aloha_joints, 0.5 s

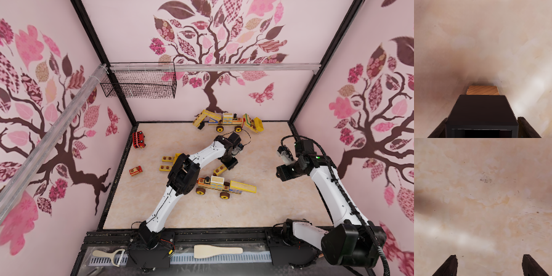R joints -5 67 58 -61 -5 -21, 247 -314 161, 34 5 -94, 28 -96 4, 58. L joints -43 139 120 -55 3 10, 377 -72 39, 16 -21 -96, -81 -58 0, 58. Camera -123 63 887, 63 -1 -77, -2 -100 0
[-0.757, 2.427, 2.093, -0.967, 0.049, 0.169, 0.63, -0.086, 1.166, 1.005, -1.071, -0.083, -0.364, 0.63]

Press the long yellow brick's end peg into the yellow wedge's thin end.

[-0.760, 2.433, 2.059, -0.937, 0.046, 0.165, 0.64, -0.086, 1.166, 1.005, -1.071, -0.083, -0.364, 0.64]
